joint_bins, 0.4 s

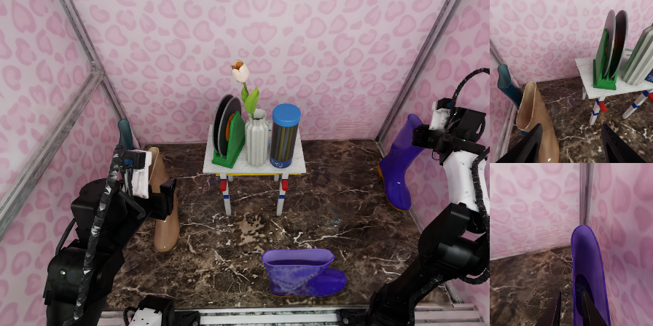R joints -28 102 97 -27 -17 -5, 487 -508 296, 85 -12 -51, -19 -98 -8, 22. L joints -11 44 77 -52 1 0, 230 255 416, 92 -20 -34, -21 -98 0, 63. Camera -119 55 892, 64 1 -77, -1 -100 -2

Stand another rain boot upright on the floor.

131 144 144 111 133 125 60 128 128 128 128 128 128 175
